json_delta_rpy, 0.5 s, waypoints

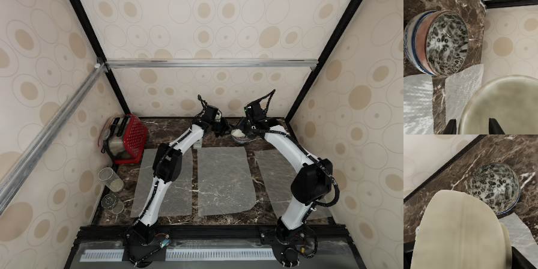R 460 -164 213, 64 7 -76, -42 -80 -43, 62. L 487 -112 172, 22 -85 -48, 9 -47 88, 31. Camera -124 64 881, 63 -1 -77, -1 -100 0

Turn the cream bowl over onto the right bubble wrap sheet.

{"right": {"position": {"x": -22.7, "y": -34.4, "z": -7.4}, "rotation": {"roll": -12.0, "pitch": 4.9, "yaw": -4.0}, "grip": 0.22}, "left": {"position": {"x": 17.8, "y": 55.8, "z": 25.2}, "rotation": {"roll": 0.4, "pitch": 0.1, "yaw": 0.0}}}
